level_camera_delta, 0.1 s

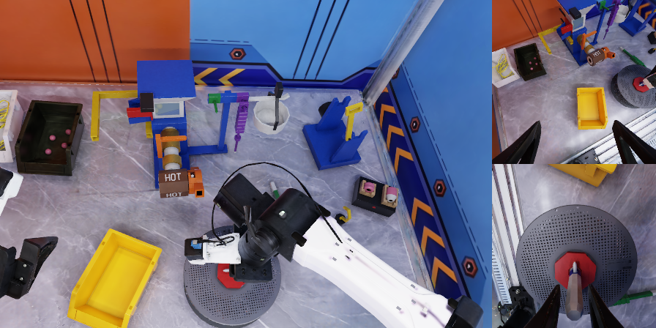R 79 695 190, -20 98 -3, -5 2 100, 34. L -234 507 170, 24 73 64, 94 0 -34, 85. Camera 847, 12 85 51, 99 -14 0

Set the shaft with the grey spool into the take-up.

R501498499500500501501 L500500500500500500501
